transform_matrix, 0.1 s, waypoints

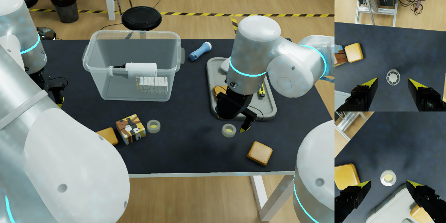R 631 -195 51, 0 0 -100, 71 70 0, 81. L 661 406 110, 1 0 -100, -11 99 0, 64. Camera 53 44 795, 65 -2 -76, -2 -100 1
right matrix: -0.702 0.712 0.003 0.631 0.712 0.702 0.003 -0.195 0.000 0.004 -1.000 0.051; gripper: 0.081
left matrix: -0.994 -0.109 0.008 0.661 -0.109 0.994 0.002 0.406 -0.008 0.001 -1.000 0.110; gripper: 0.064

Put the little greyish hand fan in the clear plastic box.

right matrix: -0.700 0.714 0.003 0.630 0.714 0.700 -0.003 -0.195 -0.004 0.000 -1.000 0.050; gripper: 0.082
left matrix: -0.994 -0.107 0.004 0.660 -0.107 0.994 0.000 0.407 -0.004 -0.001 -1.000 0.088; gripper: 0.063
